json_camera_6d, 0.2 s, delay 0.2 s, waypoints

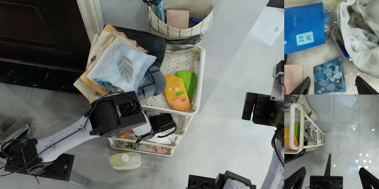R 311 28 826, 7 -14 99, 99 15 -4, 94. L 31 82 1315, 6 -23 97, 99 15 -3, 79. Camera 1299, 0 -32 -95
{"right": {"position": [0.311, 0.028, 0.826], "rotation": [0.141, -0.979, -0.150, 0.988, 0.149, -0.044], "gripper": 0.094}, "left": {"position": [0.031, 0.082, 1.315], "rotation": [0.143, -0.962, -0.234, 0.988, 0.153, -0.027], "gripper": 0.079}}

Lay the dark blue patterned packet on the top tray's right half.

{"right": {"position": [0.310, 0.028, 0.827], "rotation": [0.131, -0.979, -0.158, 0.989, 0.140, -0.047], "gripper": 0.094}, "left": {"position": [0.029, 0.090, 1.329], "rotation": [0.142, -0.968, -0.206, 0.988, 0.153, -0.035], "gripper": 0.079}}
